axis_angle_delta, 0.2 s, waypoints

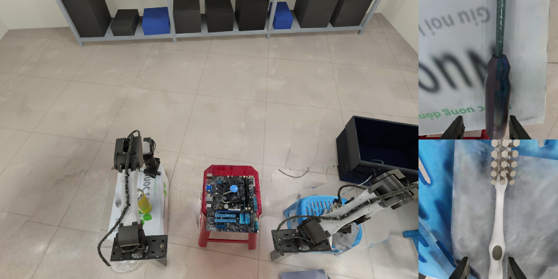R 77 -522 294, -3 4 -100, -34 -94 -3, 39. L 424 339 247, -5 0 -100, 98 -18 -5, 45. Camera -162 30 1423, 56 0 -83, -4 -100 -2

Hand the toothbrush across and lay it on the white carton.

right position: 0.5 -1.0 -0.7; rotation: -0.93 -0.36 0.03 2.9; gripper: 3.7
left position: 1.2 0.0 4.7; rotation: -0.12 -0.99 -0.01 2.0; gripper: 4.6
